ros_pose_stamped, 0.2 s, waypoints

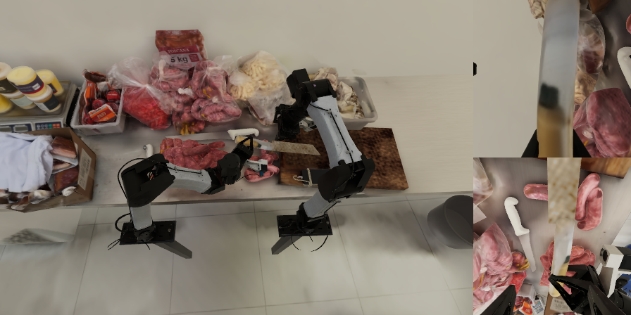R 289 -202 255, 17 33 -93, -98 1 -18, 70. L 296 -101 183, 89 -46 -7, 10 35 -93, 25. Camera -190 -36 915, 49 -2 -87, -4 -100 -1
right_pose: {position: {x: 0.2893, y: -0.2021, z: 0.2554}, orientation: {x: -0.701, y: 0.688, z: 0.054, w: 0.180}}
right_gripper: {position: 0.0696}
left_pose: {position: {x: 0.2963, y: -0.1010, z: 0.1828}, orientation: {x: -0.261, y: 0.684, z: -0.509, w: 0.452}}
left_gripper: {position: 0.0252}

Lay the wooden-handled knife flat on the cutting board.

right_pose: {position: {x: 0.2852, y: -0.2030, z: 0.2537}, orientation: {x: -0.700, y: 0.690, z: 0.060, w: 0.171}}
right_gripper: {position: 0.0705}
left_pose: {position: {x: 0.2952, y: -0.1011, z: 0.2064}, orientation: {x: -0.275, y: 0.659, z: -0.537, w: 0.449}}
left_gripper: {position: 0.0000}
